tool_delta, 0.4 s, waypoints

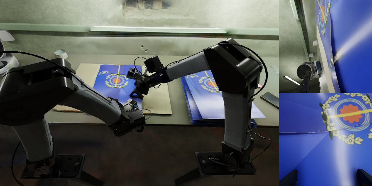R -27 504 472, -71 68 18, 25 0 97, 92. L -144 480 359, -42 25 87, 10 97 -23, 51. Camera 536, 1 75 66, 100 -1 0

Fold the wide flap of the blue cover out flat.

R493499504500497501500 L500496500501500499499
